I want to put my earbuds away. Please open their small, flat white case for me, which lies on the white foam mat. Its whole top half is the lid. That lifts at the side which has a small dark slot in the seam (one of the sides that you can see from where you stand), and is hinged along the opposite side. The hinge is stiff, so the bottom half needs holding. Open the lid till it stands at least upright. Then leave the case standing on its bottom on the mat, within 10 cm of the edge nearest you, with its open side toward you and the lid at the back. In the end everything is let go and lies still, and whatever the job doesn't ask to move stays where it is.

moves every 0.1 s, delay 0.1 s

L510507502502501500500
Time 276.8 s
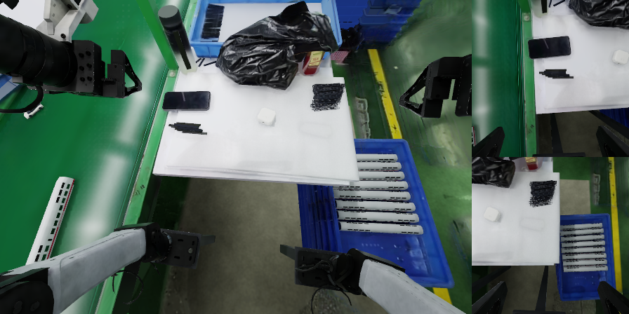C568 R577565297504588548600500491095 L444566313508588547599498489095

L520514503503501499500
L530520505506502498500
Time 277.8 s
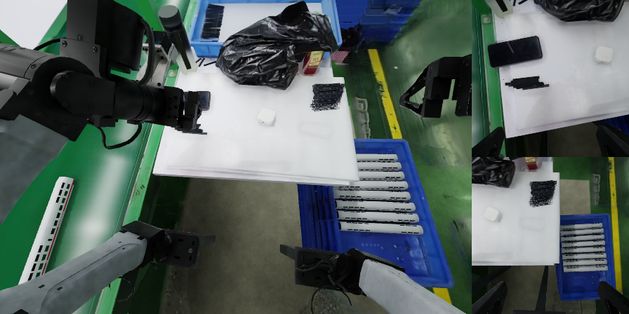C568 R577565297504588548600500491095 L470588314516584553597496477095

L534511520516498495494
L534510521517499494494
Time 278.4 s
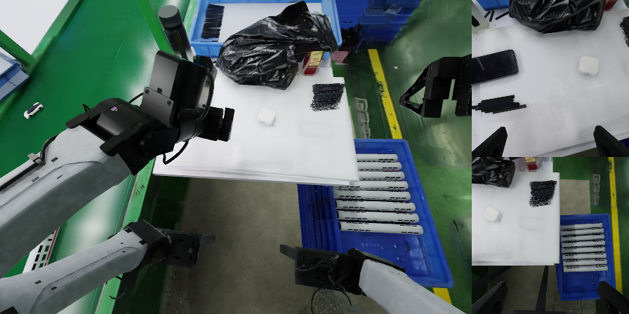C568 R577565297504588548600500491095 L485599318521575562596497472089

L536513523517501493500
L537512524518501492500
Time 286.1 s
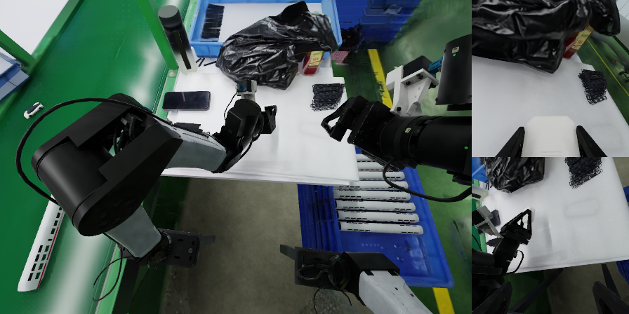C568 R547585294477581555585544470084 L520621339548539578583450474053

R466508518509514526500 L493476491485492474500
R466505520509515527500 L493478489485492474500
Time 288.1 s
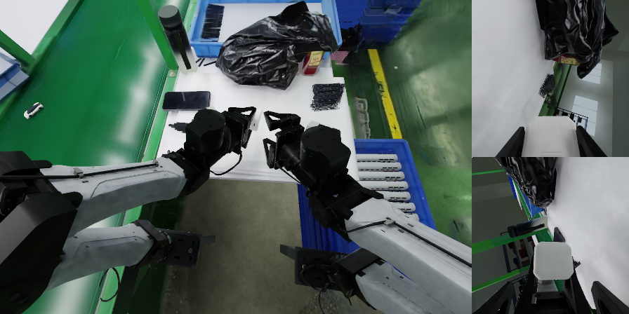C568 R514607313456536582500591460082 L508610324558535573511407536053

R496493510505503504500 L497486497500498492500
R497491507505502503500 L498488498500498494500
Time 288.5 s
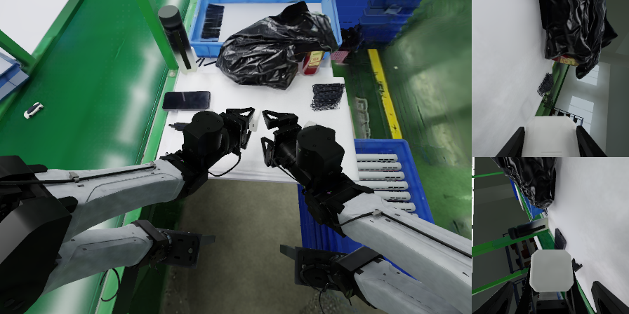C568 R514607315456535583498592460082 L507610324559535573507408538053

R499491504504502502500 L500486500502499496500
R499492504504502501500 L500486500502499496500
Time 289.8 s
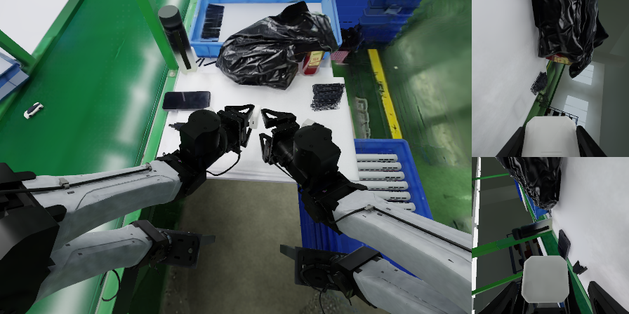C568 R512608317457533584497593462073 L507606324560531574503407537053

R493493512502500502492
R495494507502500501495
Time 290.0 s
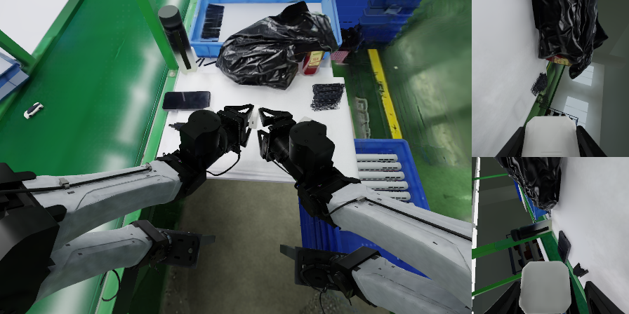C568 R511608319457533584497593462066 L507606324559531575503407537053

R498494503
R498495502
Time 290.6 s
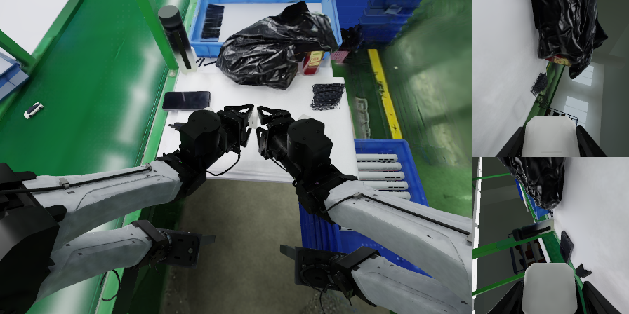C568 R510607320457531585496593464063 L507606324559531575503407536053

hold
hold
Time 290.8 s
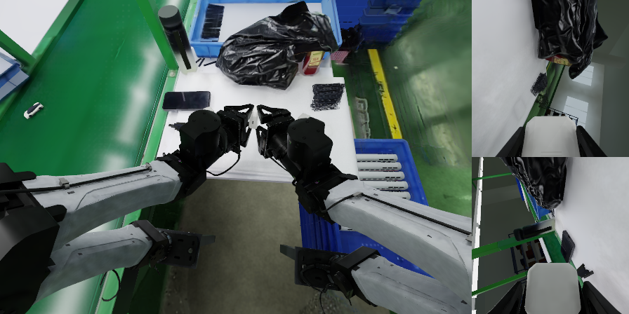C568 R510606320457531585496593464063 L507606324559531575503407536053

hold
R500500500500499500479
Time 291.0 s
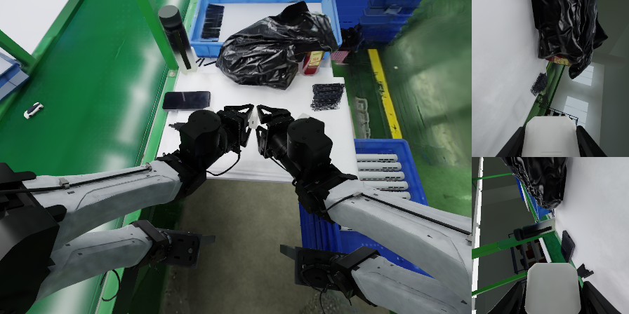C568 R510606320457531585496593464063 L507606324559531575503407536053

R500500500500499500479
R500500500500499500489
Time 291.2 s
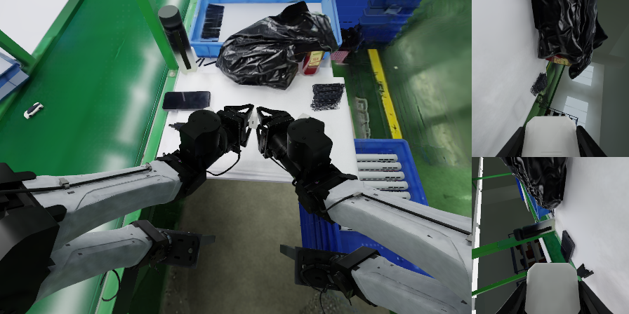C568 R510606320457531585496593464053 L507606324559531575503407536053

R500500500500499500490
R500500500500499500490
R500500500500499500490
R501500500500495502490 L499500501500505499500
R501500500500491503490 L499500501499509497500
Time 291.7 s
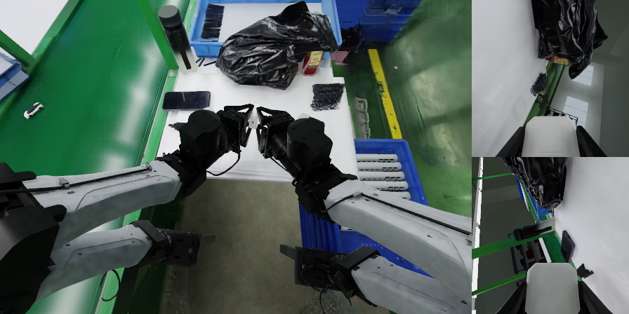C568 R510606320457531585496593464053 L507606324559531575503407536053

R502501500501483506490 L500501501499517494500
R503502499501478508490 L500502502499522492500
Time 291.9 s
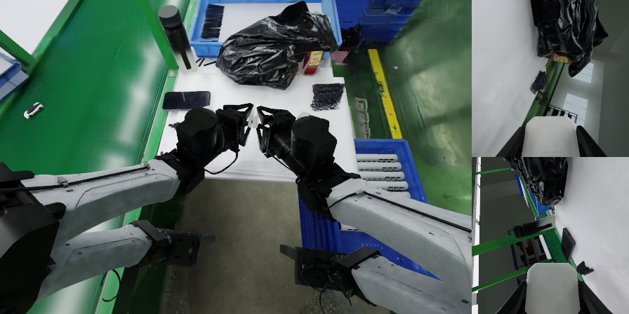C568 R510606321452530582496593464053 L507606324563530572503407537053

R504502498501475509490 L500503501499526491500
R504500498502474510490 L501500500500528490500
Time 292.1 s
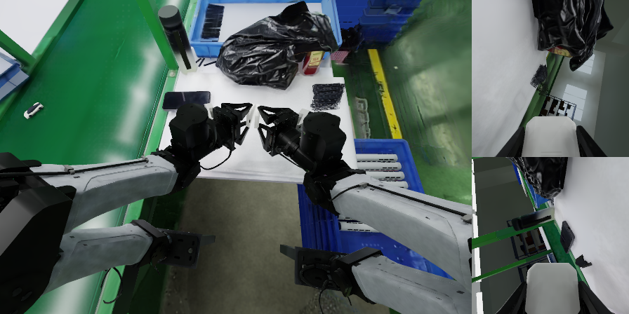C568 R511607321441528576496593463053 L506607325571529564503408538053

R504496499503474510490 L502496502501529490500
R504494500504473510490 L501494503502529490500
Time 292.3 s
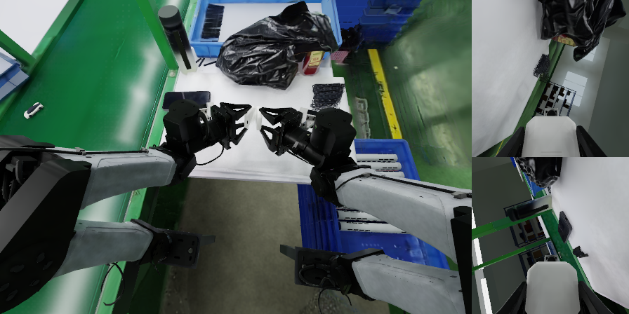C568 R512609321431526567496592461053 L506609325580526553503408540053

R504493500504473511490 L502493502502529490500
R503494498504472511490 L501494501502529489500
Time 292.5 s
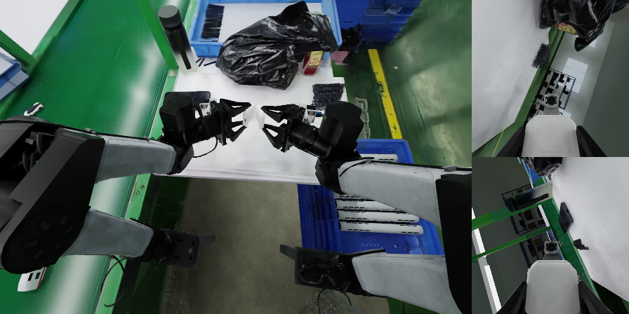C568 R513608322422521558496592461053 L506608327588522542504408539053

R502495496503471511490 L500496500501529489500
R502495495503471511490 L500496498501530489500
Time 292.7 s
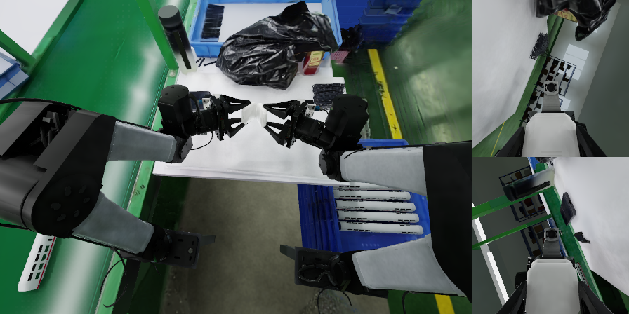C568 R514608324414516548496593462053 L506609328594517531504408539053

R501494494502474510490 L500495496501527490500
R501495492502477509490 L500496494500524492500
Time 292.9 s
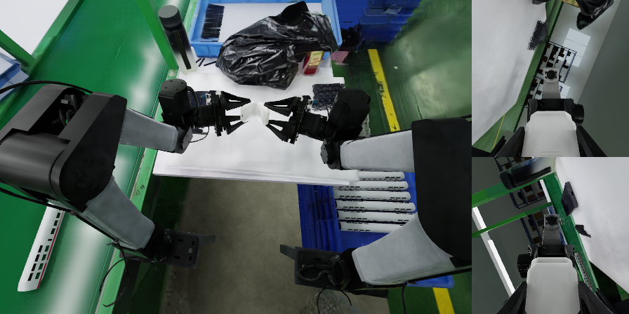C568 R515609325408511537497593464053 L506609330597512519504407537053

R500495490500484506490 L500496492499517494500
R499496490499489504490 L500497492498511496500
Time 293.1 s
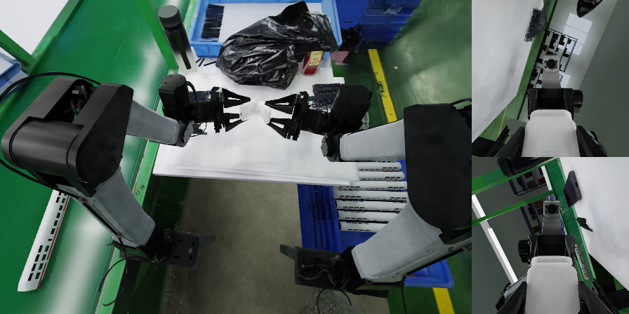C568 R515608325404507529497594466053 L506608330599508510504407535053

R498496491498494502490 L500498493498507498500
R499498493497496502490 L500500496498505499500
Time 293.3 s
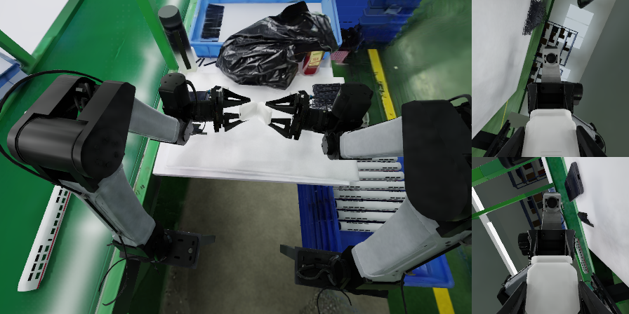C568 R516607324403505524497594466053 L506607329600506505504406535053

R499499495497498501490 L500501497497504499500
R500499496497498501490 L500501498497503499500
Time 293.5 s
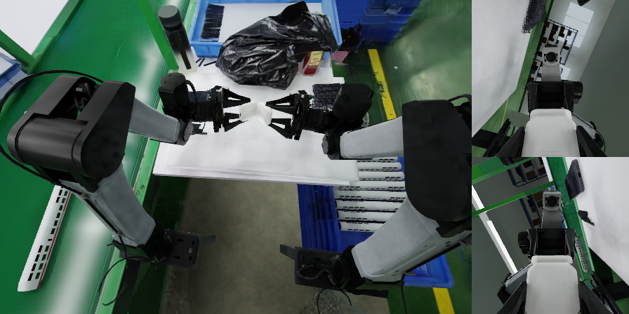C568 R515607324403505524497594466053 L506607328600506504504406535053

R499500497497498501490 L500502499497503500500
R500500498
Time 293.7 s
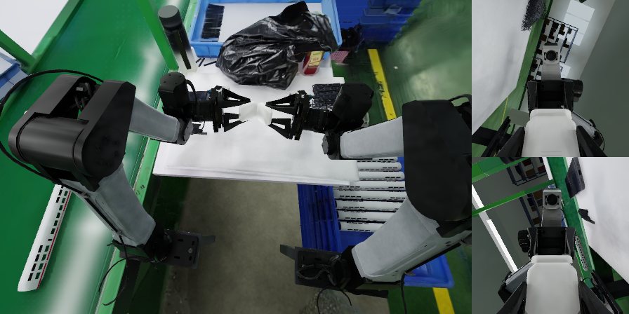C568 R515607323403505523497594466053 L505607328600506503504406535053

hold
L500502500
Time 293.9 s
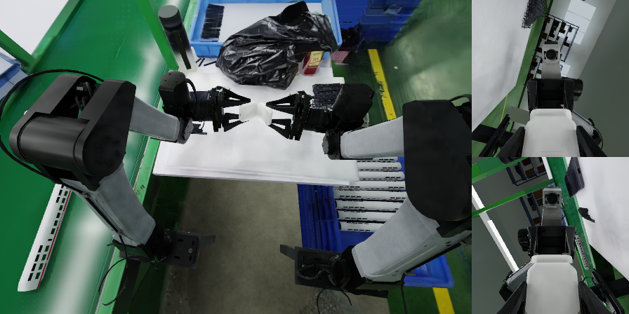C568 R516607323403505522496593464053 L506607328600506501505407537053

hold
hold
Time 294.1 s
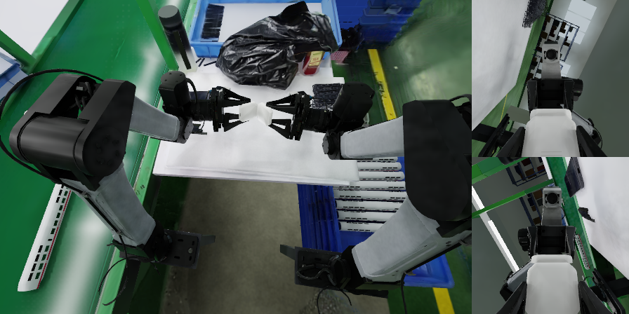C568 R516607323403505522496593464053 L506607328600506501505407537053

hold
hold
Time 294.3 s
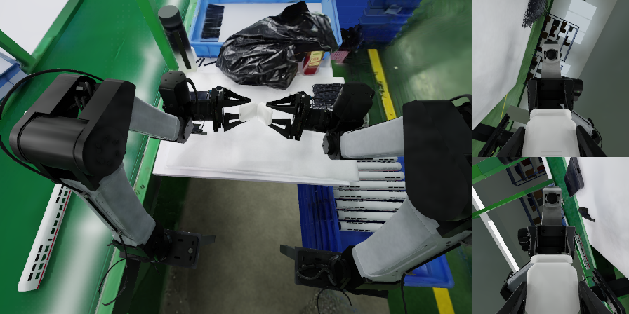C568 R516607323403505522496593464053 L506607328600506501505407537053

R500501499500500500517
R499500499500500500517
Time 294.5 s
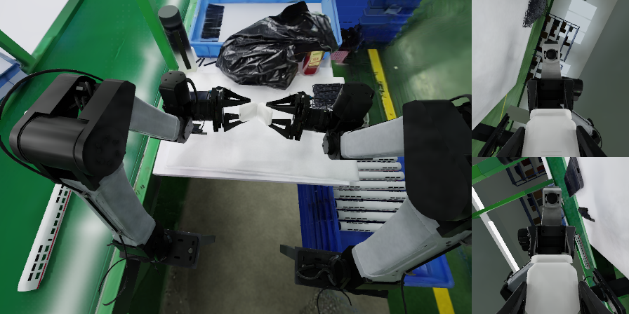C568 R516607323403505522496593463054 L506607328600506501505407537053

R500500500501500500512
R500501501
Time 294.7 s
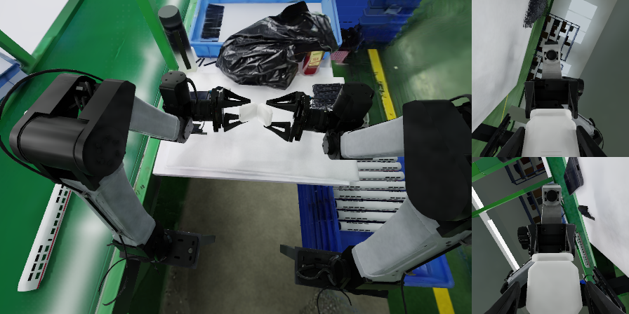C568 R515607322402505521496593463067 L506608328600506501505407536053

hold
R500501502
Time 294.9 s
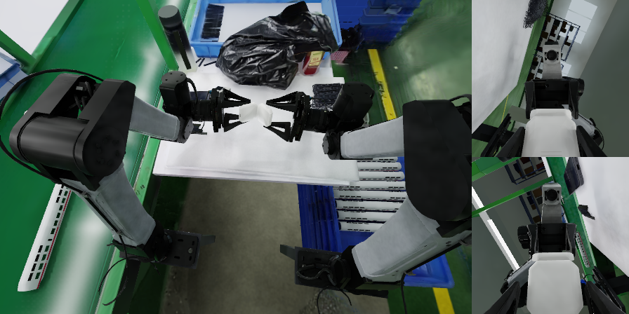C568 R515607322402504521496593463068 L506608328600506501505407536053

R508501500500505498500 L494500500499500502500
R515501499499509497500 L488500500498501505500
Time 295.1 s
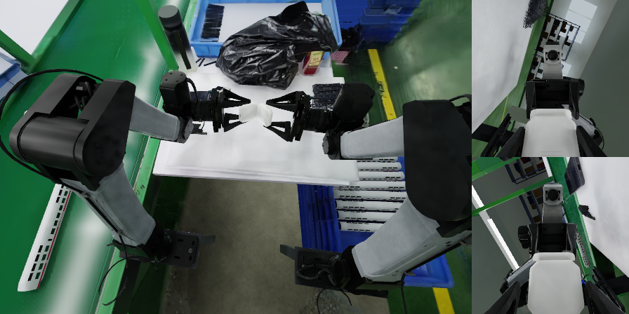C568 R515607322402504521496593464068 L506608328600506500506407537053

R526498496499514495507 L483498499498504512500
R537492495500519493507 L479493497499508517500
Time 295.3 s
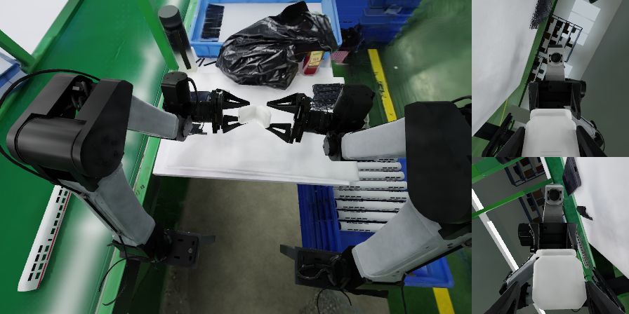C568 R517608322403506524496593462069 L504610329600510501509408539053

R541488495501521492508 L479494489497511521500
R540491493499521492505 L477499479493513525500
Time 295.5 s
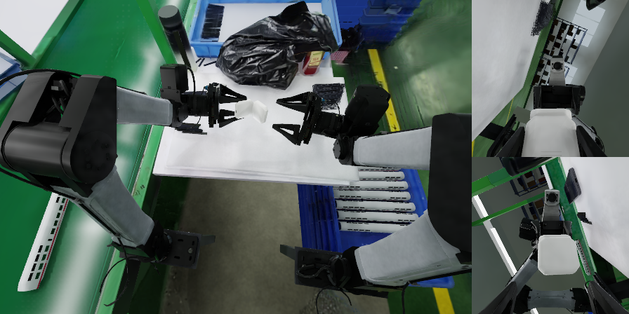C568 R523605321406508533495593465075 L502608332599514500513408536053

R533496493497517493500 L474501474491515530500
R527500494495515494500 L471503470489516533500
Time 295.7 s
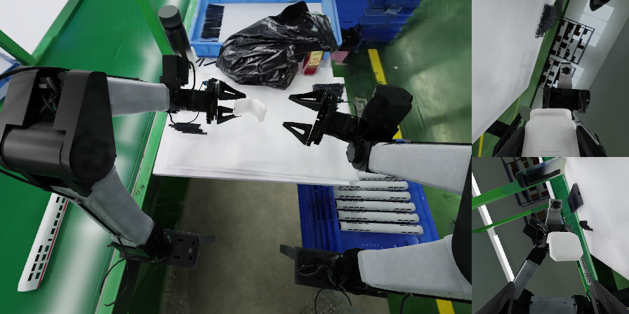C568 R529601320410510543495594467078 L501608333598521498520408534053

R516504496495509496500 L470506465487518535500
R508508496495506497500 L469507461485519536500
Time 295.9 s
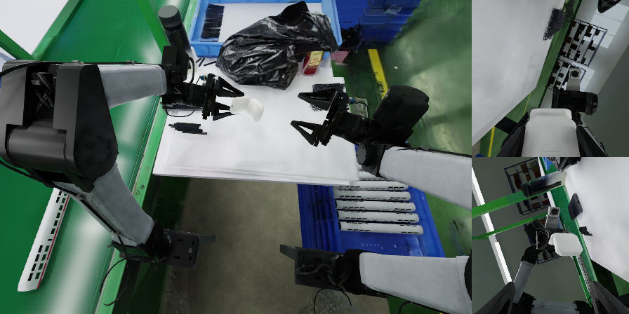C568 R534599320414513550495594467078 L499608334593535494535412533053

R503510496496503498500 L470507459484519535500
R502508496497502499500 L473507460484517532500
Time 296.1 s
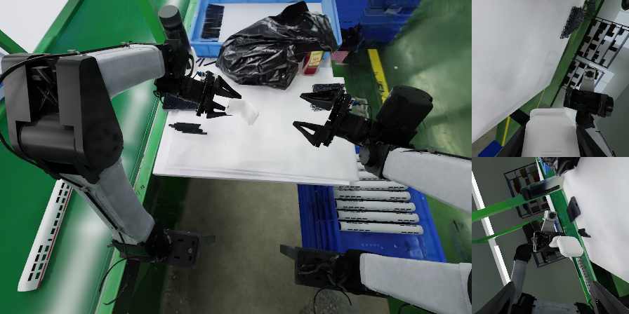C568 R534600320415515550495594465078 L495608332585551487553421531053

R502505496 L477510461484514529500
R502505497 L480510467485512527500
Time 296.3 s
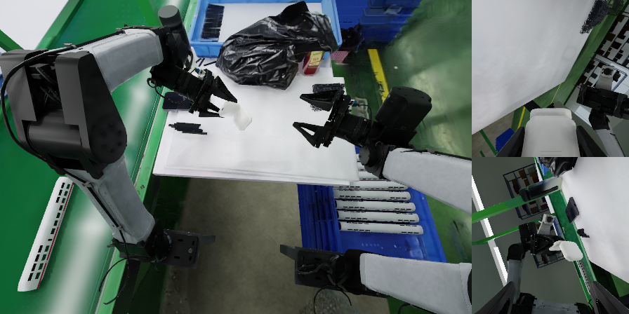C568 R534601320415515550496593465078 L492609329578560481562428531053

R502503498 L483509472487512527500
R502501499 L485508475488512526500
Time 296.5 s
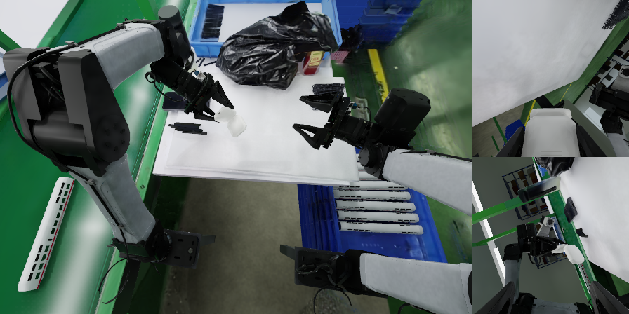C568 R534602319415516550495593463078 L489611327569568475573438530053

L485509476488511526500
L484509476488510527500
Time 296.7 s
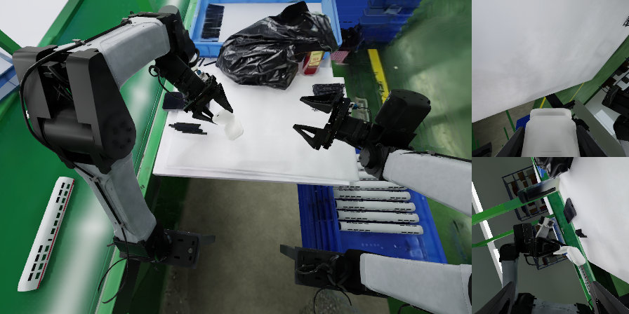C568 R535602319415516551496593463078 L488612325558575470581448526053

L484510477490508528500
L485510478493507529500
